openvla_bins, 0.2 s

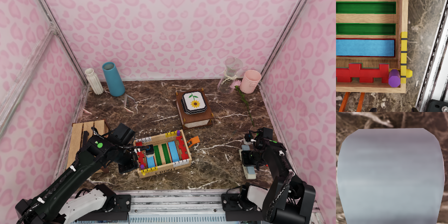R 381 240 915, 0 45 89, 100 -1 0, 36. L -132 211 787, 34 45 82, 23 81 -54, 32. Camera 940, -2 -55 -83

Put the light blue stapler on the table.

128 131 132 128 129 129 0 128 128 128 128 128 128 88
